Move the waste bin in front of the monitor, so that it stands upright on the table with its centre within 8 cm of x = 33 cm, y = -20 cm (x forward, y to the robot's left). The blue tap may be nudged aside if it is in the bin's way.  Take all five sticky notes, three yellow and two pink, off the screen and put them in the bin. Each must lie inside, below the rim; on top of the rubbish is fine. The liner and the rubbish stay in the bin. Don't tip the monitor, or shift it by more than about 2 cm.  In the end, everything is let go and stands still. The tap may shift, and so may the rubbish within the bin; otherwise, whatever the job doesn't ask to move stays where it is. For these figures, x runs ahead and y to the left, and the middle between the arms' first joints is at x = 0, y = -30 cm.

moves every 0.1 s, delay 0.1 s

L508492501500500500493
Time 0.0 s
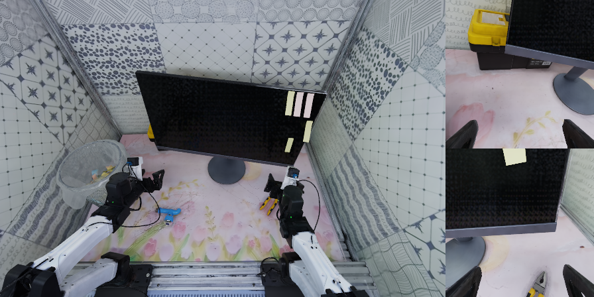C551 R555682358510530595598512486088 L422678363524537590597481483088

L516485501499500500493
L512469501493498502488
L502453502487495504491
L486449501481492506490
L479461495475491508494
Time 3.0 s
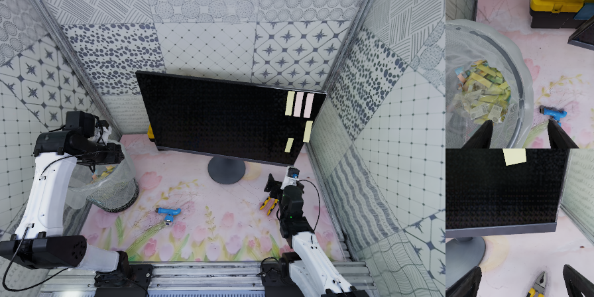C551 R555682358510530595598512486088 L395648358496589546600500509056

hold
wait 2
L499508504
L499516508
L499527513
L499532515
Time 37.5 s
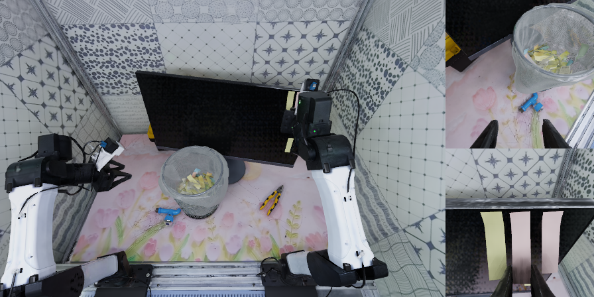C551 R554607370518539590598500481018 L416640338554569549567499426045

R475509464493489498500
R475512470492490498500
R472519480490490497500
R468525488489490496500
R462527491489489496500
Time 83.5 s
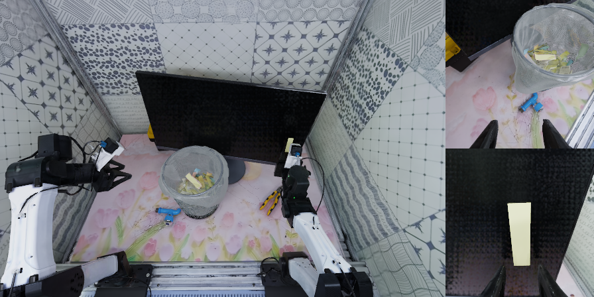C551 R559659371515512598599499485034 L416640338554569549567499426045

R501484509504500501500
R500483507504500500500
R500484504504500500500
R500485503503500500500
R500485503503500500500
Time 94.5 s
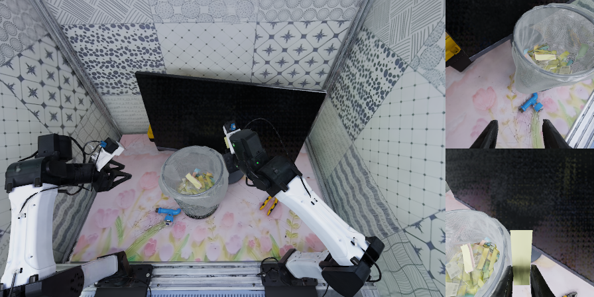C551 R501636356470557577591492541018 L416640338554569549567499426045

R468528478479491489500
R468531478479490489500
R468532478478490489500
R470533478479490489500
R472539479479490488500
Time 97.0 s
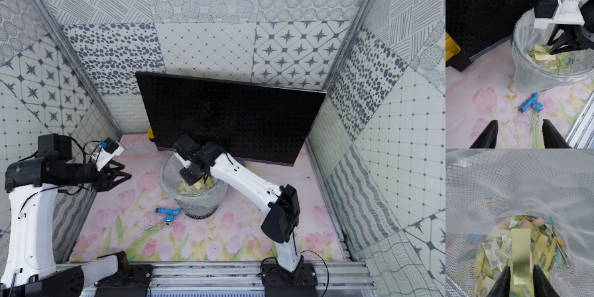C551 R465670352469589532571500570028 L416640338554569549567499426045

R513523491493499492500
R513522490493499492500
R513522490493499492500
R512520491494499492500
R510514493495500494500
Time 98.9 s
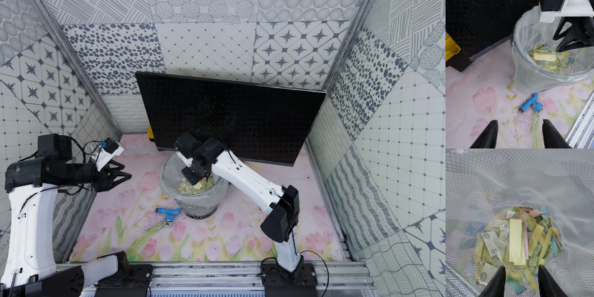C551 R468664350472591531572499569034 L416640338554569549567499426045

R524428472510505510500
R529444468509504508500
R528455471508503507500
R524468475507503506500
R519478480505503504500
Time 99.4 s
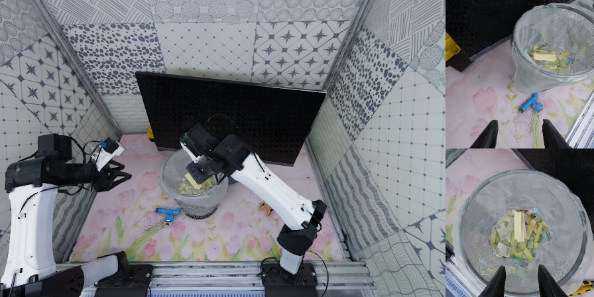C551 R476643340464584541574499567034 L416640338554569549567499426045

R512485487504502503500
R509486490504502503500
R510486490504502504500
R510484489504502504500
R510482490504502505500
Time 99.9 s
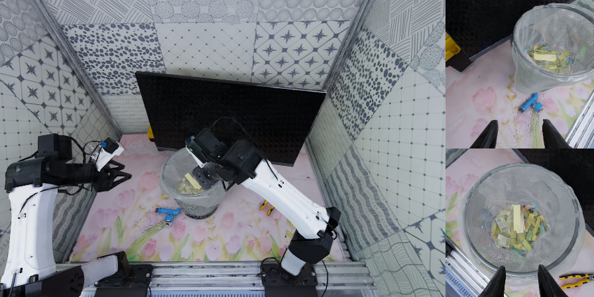C551 R480641336464583542574498567034 L416640338554569549567499426045

R508482491504502505500
R509485491504502504500
R509486490504502504500
R508487492503501504500
R506487495503502504500
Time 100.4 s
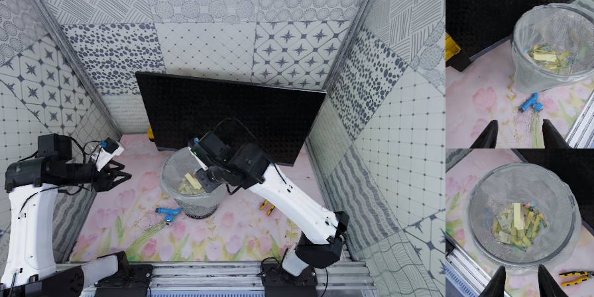C551 R483638333463582544575499567034 L416640338554569549567499426045

R504488497503502504500
R503489497503502503500
R503489497503501503500
R503489497503501503500
R503490498502501503500
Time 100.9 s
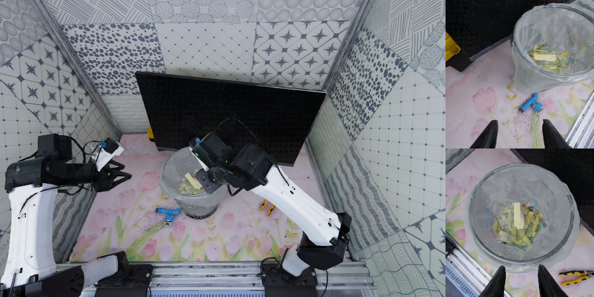C551 R483638332462581545575499566034 L416640338554569549567499426045

R502492499502501503500
R500495500
R499498500
R498499501
R498500501
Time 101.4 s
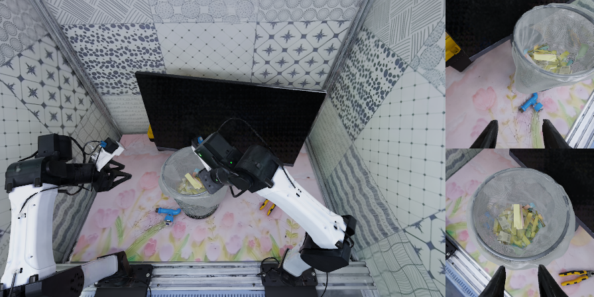C551 R484635331461579546576499565034 L416640338554569549567499426045

R498500501
hold
hold
hold
hold
hold
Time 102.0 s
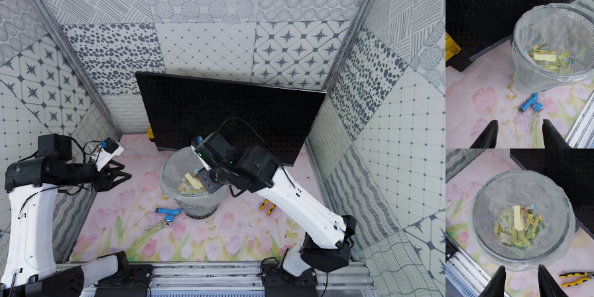C551 R484635332460579547576499565034 L416640338554569549567499426045

hold
hold
hold
hold
hold
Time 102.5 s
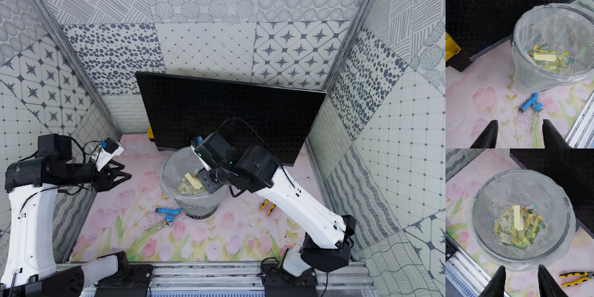C551 R484635332460579547576499565034 L416640338554569549567499426045

hold
hold
hold
hold
hold
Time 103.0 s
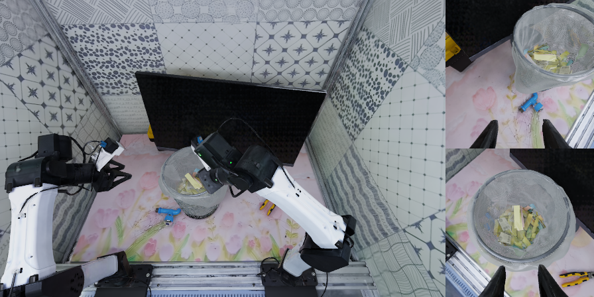C551 R484635332460579547576499565034 L416640338554569549567499426045

done
